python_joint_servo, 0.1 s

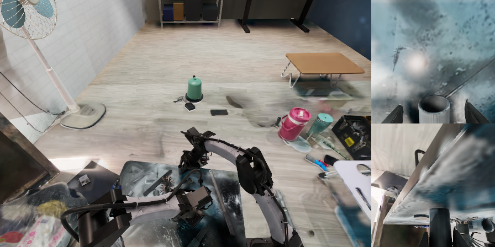R joints 36 138 114 -55 -36 108, 352 64 35, -22 56 -80, -94 -35 1, 23. L joints -64 96 53 -33 -4 -15, 152 21 19, 17 -19 -97, -75 -67 0, 59. Camera -84 55 848, 68 -2 -73, -3 -100 0
right.servo_j([0.620, 2.414, 1.981, -0.966, -0.620, 1.893])
right.gripper.move(0.023)
left.servo_j([-1.123, 1.677, 0.924, -0.579, -0.067, -0.269])
left.gripper.move(0.059)

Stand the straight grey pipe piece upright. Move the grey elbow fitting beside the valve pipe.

right.servo_j([0.622, 2.411, 1.978, -0.961, -0.619, 1.887])
right.gripper.move(0.000)
left.servo_j([-1.116, 1.616, 1.005, -0.690, -0.062, -0.265])
left.gripper.move(0.060)
